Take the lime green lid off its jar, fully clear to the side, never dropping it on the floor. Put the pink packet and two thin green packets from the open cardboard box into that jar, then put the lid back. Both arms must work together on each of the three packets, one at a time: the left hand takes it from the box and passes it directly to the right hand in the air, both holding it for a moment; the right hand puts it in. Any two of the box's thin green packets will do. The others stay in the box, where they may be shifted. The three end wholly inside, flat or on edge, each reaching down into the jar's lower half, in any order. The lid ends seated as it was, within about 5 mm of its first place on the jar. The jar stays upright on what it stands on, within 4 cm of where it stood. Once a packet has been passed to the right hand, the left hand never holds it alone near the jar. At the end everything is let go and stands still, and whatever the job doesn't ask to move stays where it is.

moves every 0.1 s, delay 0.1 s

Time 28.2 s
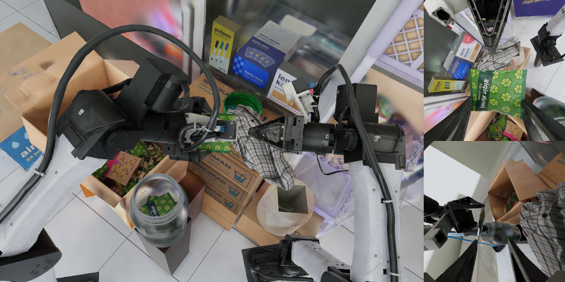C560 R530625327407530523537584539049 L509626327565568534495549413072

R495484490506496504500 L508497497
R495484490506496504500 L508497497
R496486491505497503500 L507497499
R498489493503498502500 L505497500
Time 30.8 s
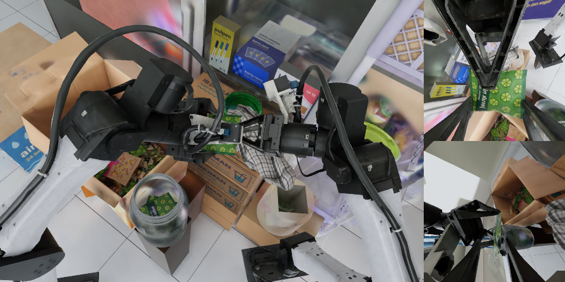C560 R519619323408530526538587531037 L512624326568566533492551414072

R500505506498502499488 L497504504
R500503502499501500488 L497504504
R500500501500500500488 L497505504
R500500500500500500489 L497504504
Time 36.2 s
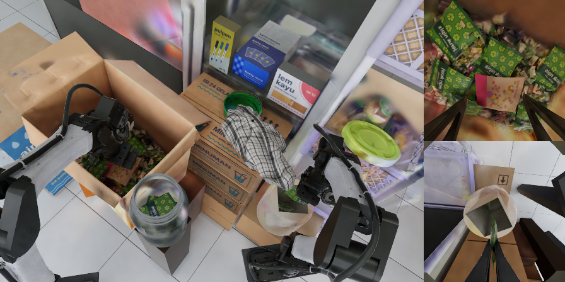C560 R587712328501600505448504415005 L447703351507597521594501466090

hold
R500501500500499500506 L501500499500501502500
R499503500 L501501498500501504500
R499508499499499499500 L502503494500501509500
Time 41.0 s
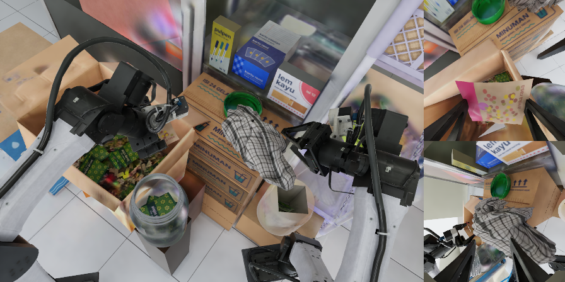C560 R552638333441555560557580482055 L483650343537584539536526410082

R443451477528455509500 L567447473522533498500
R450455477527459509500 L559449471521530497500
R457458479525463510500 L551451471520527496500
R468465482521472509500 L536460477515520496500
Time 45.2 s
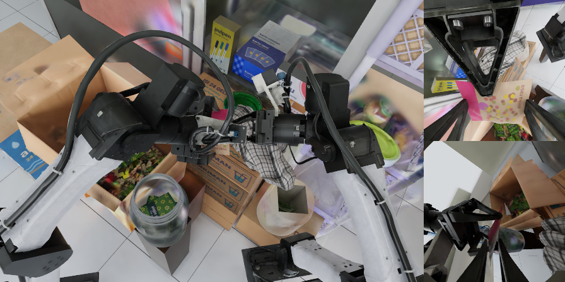C560 R517624329407531519536581546014 L513629330560570539493553416082

R500500501500500500493 L499498499
R500500501500500500494 L499498499
R500500501501500500495 L499498499
R500501501501500500495 L499498499
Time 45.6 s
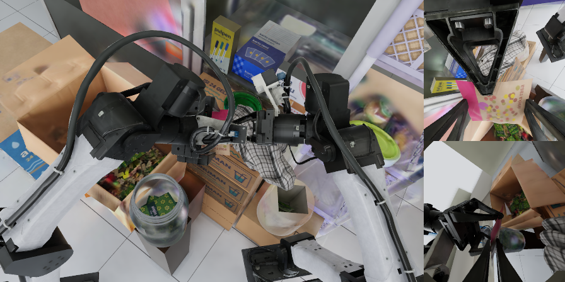C560 R517624329407531518536581546008 L513629330559570539493553416082

R500501501501500500495 L499498499
R500501501500500499504 L499498499
L499498499
L499498499
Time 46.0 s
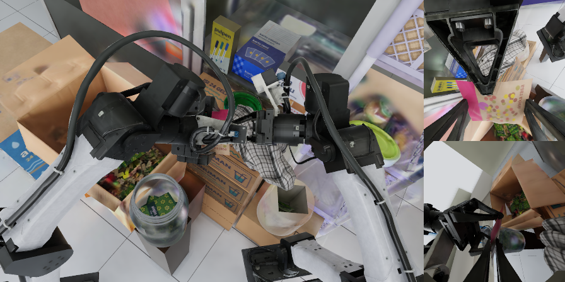C560 R517624329407531518536581546007 L513629330559570540493554416082

L499498499
L499498499
L499498499
L499498499
L500498499
L499498499
L499498499
L499498499
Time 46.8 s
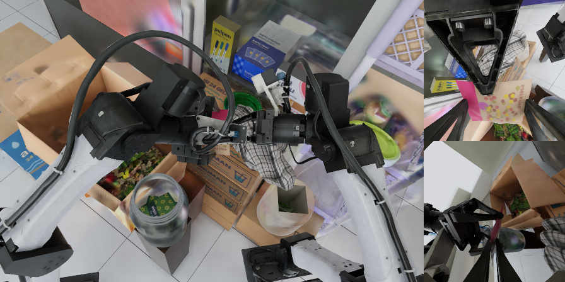C560 R517624329407531518536582545007 L513629330559570539493553416082

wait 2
R501499500 L498498499
R502498500 L497498499
R509496499 L489495497500499499514
R516495498501501501500 L482492496
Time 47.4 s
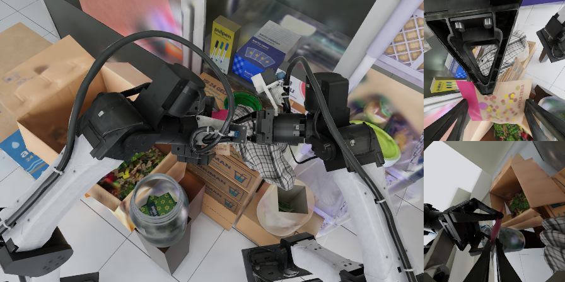C560 R517624328407532518536582545007 L513629329560570539493553415084

R529489501500508502500 L468486496498491497506
R536479499500512505500 L458487499495484497500
R542474502498520507500 L452495505489472495500
R543472503497526508500 L449500509484464493500
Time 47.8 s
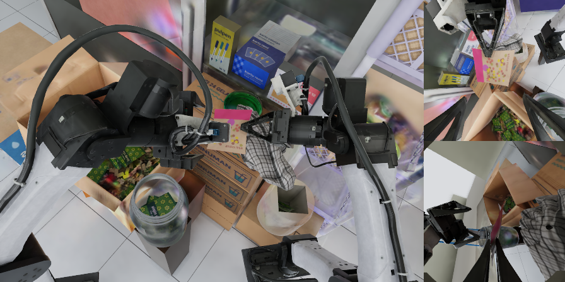C560 R528625331411536529545582535007 L503621325562567542501553415090

R544474504494532510500 L446504512481457491500
R545477505490536511500 L444505514481452489500
R546485507487540512500 L443505514482450488500
R548492509485542512500 L442506513482449487500
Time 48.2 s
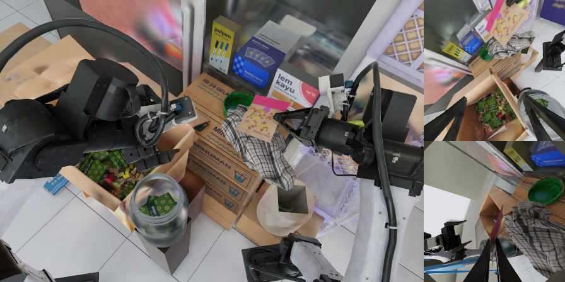C560 R544620335426534558551585516007 L487618324552568552537537415090

R551504508484543512500 L441507513483448486500
R553513508483544512500 L441507513485448485500
R554527506481544512500 L446508512487452486500
R555541505479544512500 L451508511489455487500
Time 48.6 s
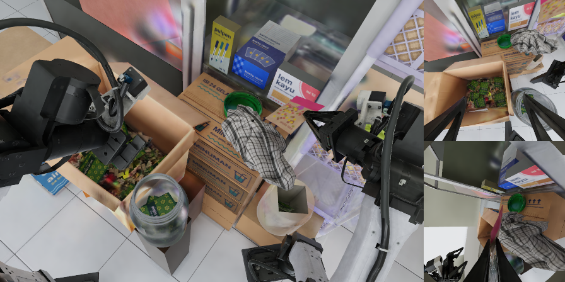C560 R560621337455539580546587483007 L470616325537570561576515437090

R553554503477543512500 L462510510491464491500
R550561500476543512500 L471510511493472494500
R543568497475541513500 L482509511496481498500
R538572496476539513500 L488508510497487500500
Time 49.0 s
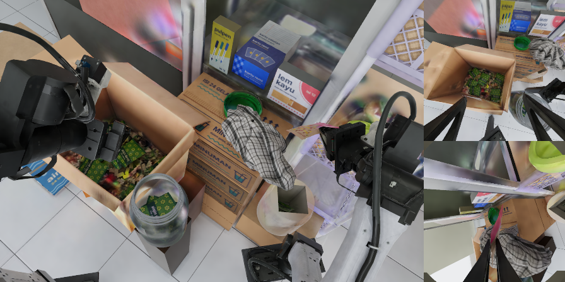C560 R575638338484558580526581447007 L460616325526572565592501462090

R531575495476537512500 L491508509498490502500
R526576495476535512500 L492508509499492503500
R522577495476535511500 L492507509499493503500
R520579495476535511500 L492508509499494504500
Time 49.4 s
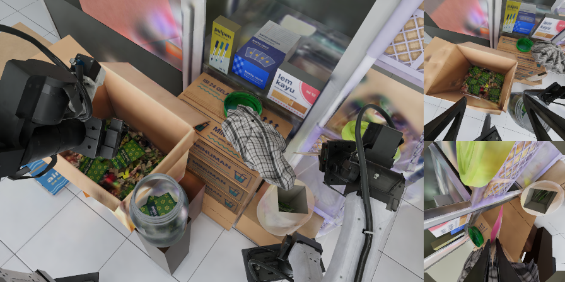C560 R583663337500577563500563423007 L459616325524572565594499466090

R517580494476535510500 L494508508499495503500
R515579493476535509500 L497508506498497503500
R513571493479532507500 L499505505499498502500
R511564493482530505500 L501503504
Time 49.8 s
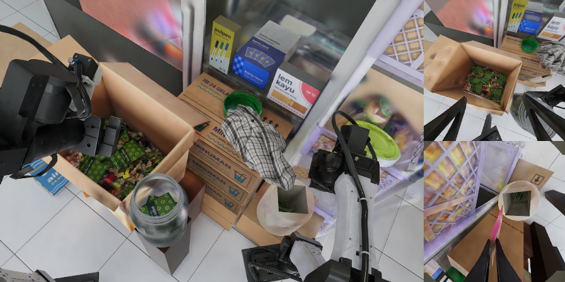C560 R588689336506593537473537411007 L457617326520572566596501470090

R508546493488525503500 L501503503
R506532494492521502500 L502503502
R504517496497516502500 L502501501
R502510497499512501500
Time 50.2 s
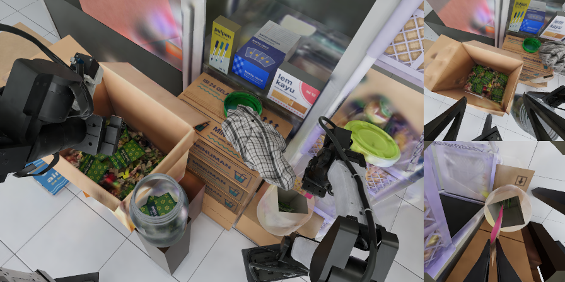C560 R590704335508598520457522412007 L457618327518573566596502471090

R501506497501509501500
R500506497501508501500
R500505498501507501500
R500505498501507501500
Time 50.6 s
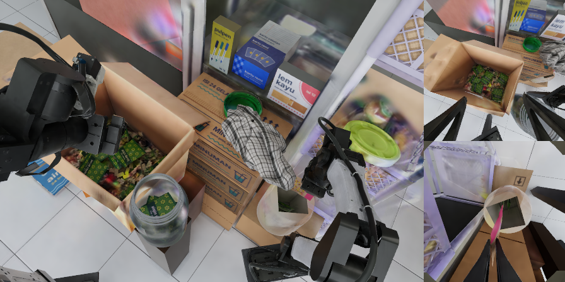C560 R590705334509598519454521414007 L457618328518573566596502471090

R500503498501506501500
R500502499501505501500
R500500500501503500500
hold
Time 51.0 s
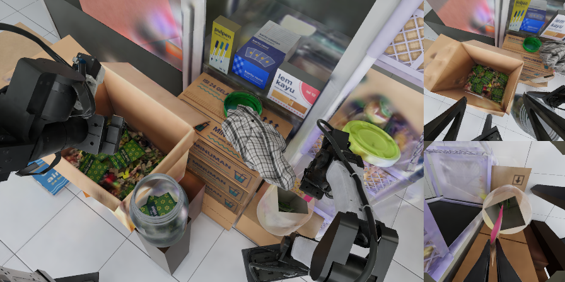C560 R590706334509598519450521416007 L457618328518573566596502471090

hold
hold
hold
hold
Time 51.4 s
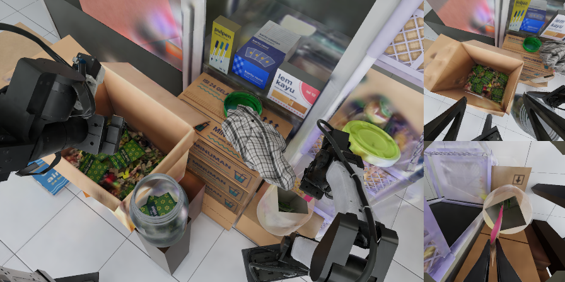C560 R590706334510598519449521417007 L457618328518573566596502471090

hold
R500501500
R499502501
R499507501
R499511501
R498519499
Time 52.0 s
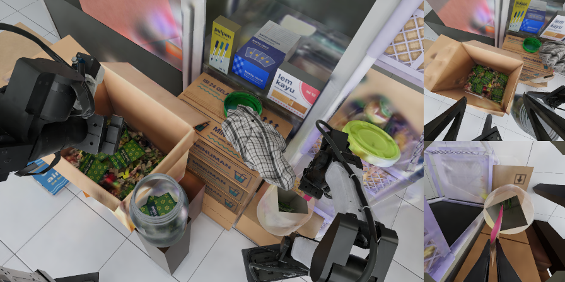C560 R590707335510597521449523417007 L457618328518573566596502471090

R498526498
R497534496497501501500
R497537496496501501500
R497540495496501502500
